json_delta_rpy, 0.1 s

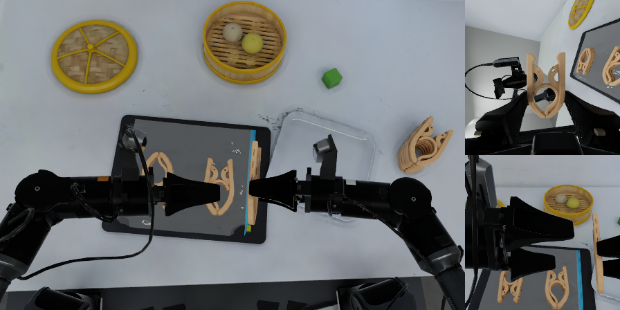R 172 -55 279, 12 97 -21, 14 -23 -96, 68. L 155 32 331, 4 -99 -12, 23 13 -96, 99. Camera 3 26 901, 34 -6 -94, -3 -100 5

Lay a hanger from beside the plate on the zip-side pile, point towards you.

{"right": {"position": {"x": -9.4, "y": 4.3, "z": 7.6}, "rotation": {"roll": 1.7, "pitch": -0.7, "yaw": 1.4}, "grip": 0.61}, "left": {"position": {"x": -1.2, "y": -1.5, "z": 2.9}, "rotation": {"roll": -1.0, "pitch": -0.2, "yaw": -0.3}, "grip": 1.00}}
